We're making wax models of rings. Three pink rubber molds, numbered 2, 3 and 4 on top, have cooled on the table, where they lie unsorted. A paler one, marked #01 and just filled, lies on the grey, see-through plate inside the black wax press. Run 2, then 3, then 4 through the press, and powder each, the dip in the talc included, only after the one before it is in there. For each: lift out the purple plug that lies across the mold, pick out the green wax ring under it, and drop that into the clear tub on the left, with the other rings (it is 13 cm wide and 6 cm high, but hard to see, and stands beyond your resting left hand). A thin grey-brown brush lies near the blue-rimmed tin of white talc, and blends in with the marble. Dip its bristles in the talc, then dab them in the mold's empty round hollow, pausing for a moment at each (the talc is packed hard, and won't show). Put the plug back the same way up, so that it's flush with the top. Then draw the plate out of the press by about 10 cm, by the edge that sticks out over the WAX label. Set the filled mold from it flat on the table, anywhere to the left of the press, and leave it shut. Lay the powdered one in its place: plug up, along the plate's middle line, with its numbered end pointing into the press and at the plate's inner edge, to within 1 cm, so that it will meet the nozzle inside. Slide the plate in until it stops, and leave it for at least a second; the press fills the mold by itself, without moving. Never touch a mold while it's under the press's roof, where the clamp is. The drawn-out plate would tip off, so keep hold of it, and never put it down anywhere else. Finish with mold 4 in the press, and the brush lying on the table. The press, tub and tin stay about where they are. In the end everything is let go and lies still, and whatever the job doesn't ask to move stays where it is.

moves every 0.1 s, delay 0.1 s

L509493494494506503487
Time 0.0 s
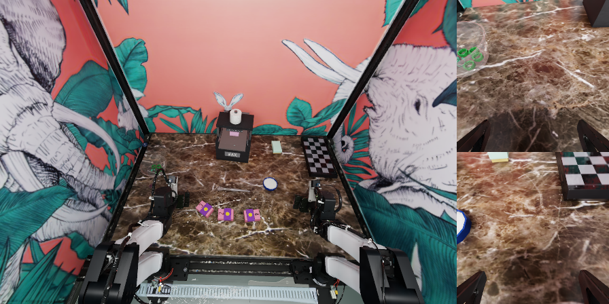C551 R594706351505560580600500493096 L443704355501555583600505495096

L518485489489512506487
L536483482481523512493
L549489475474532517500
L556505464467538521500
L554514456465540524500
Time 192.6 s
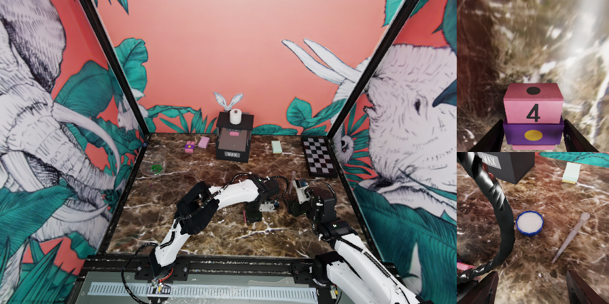C551 R570689343473557577594500533069 L527714328499600500512500401060

L500499500501500499460
L491494505502496498460
L483489510503492496460
L475490510502490497490
L468491510502489498490
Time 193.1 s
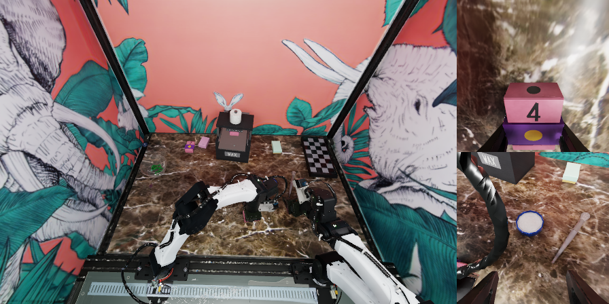C551 R570689343473557577594500533069 L525714329499600500514500401054

L469491509502489497490
L470491507503490497490
L471491506503490497490
L472491507503490497490
L472491507503490497490
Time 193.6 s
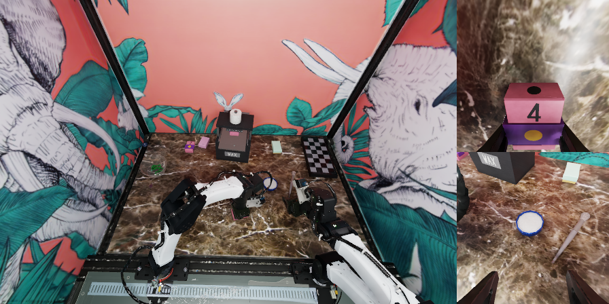C551 R570689343473557577594500533069 L513714331499600499526499403054

L471492507503490497490
L471492507503490497490
L471492506503490497490
L472492506503490497490
L472492506503490497490
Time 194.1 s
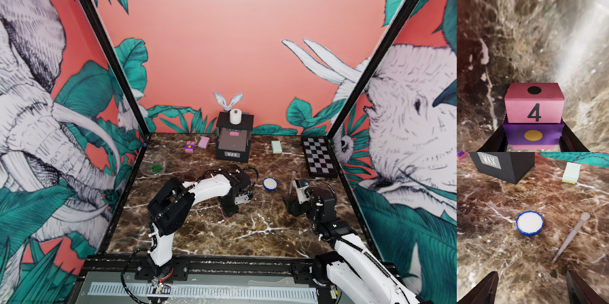C551 R570689343473557577594500533069 L499714334499600499538499408054

L472492506504491498490
L471493506504492498490
L471493506504492498490
L470493506504492498490
L470493506504492498490
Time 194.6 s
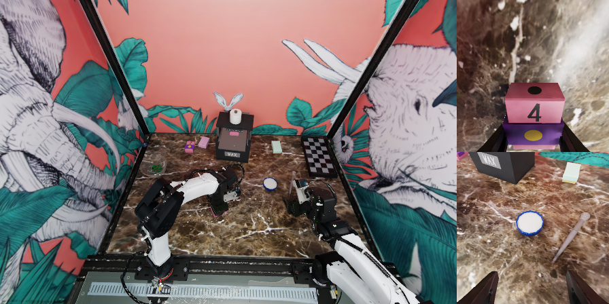C551 R570689343473557577594500533069 L489714335499600498548499412054

L471493506504493498490
L473493506504495498490
L474494505503496498490
L483489503503501499490
L491484502503506499490
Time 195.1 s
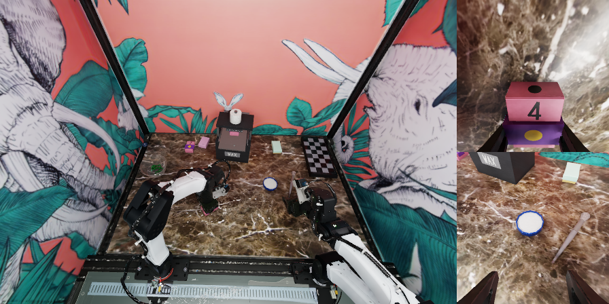C551 R570689343473557577594500533069 L478714338499600499557499418054

L497471499502506499490
L497459498502505499490
L496450501503502499490
L493448501503500499490
L477467510502494499490
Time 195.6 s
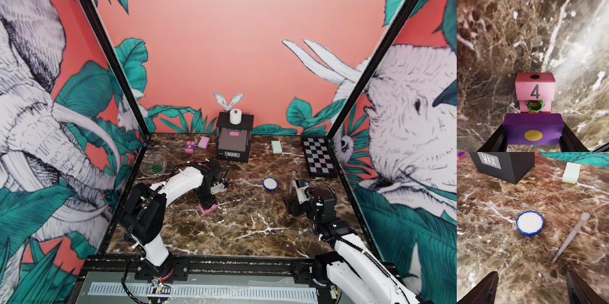C551 R570689343473557577594500533069 L477704339500600500554500416054

L462486519501488500490
L444502528501481500490
L438509534502478500490
L447521529501482500490
L458531523501486500490
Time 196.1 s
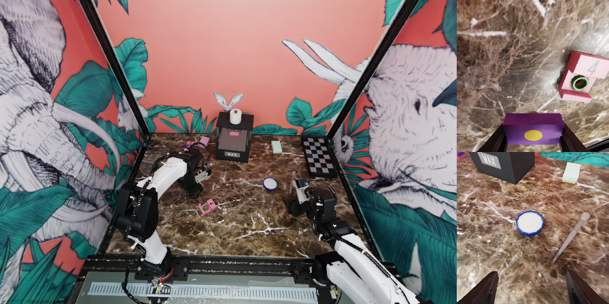C551 R570689343473557577594500533069 L456702350499600499575500434054

L478531514502494500490
L490531507
L497526503502500500490
L499522503
L499514502
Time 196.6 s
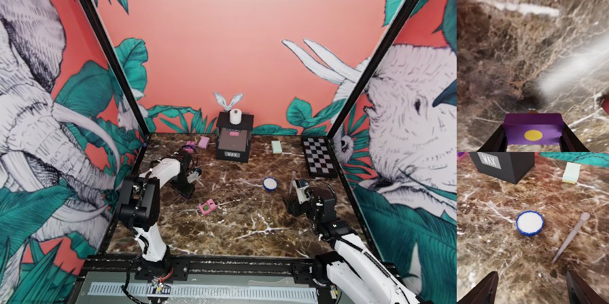C551 R570689343473557577594500533069 L451712352499600497579499439054

L499508501
L500503500
L502501499
L501501497
L501501497
